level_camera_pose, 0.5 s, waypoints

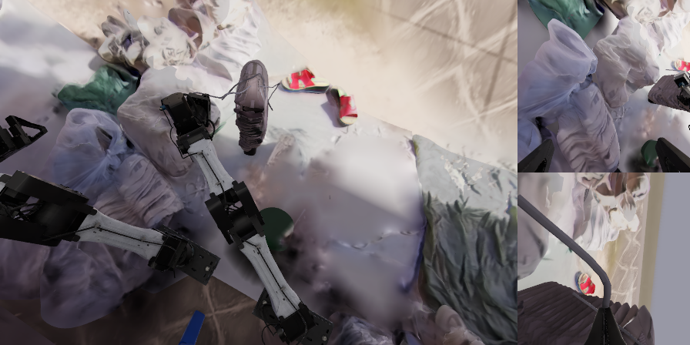R -174 710 509, 15 39 91, 15 -92 37, 3. L -546 541 271, 13 81 58, 89 -35 29, 95. Camera 1034, 0 94 33, 100 0 0
R457678377515539591515408537003 L363635318513581558589465529095

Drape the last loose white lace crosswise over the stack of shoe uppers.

R461685376524543587512410542000 L364635318513581558589465529095
